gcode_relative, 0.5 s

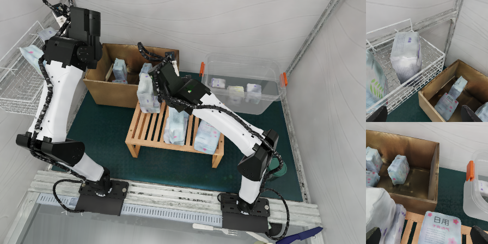R 343 50 344, 84 17 -51, 22 -97 3, 91. L 357 373 463, 63 67 -38, 74 -68 3, 78. Camera -167 -34 879, 53 3 -85, 11 -99 3

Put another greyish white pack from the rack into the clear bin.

T1 G91 G1 X-43.1 Y69.9 Z-3.4 A-0.5 B-3.9 C0.8 S92.0
T2 G91 G1 X-27.4 Y60.8 Z16.6 A-2.8 B1.2 C5.3 S78.0
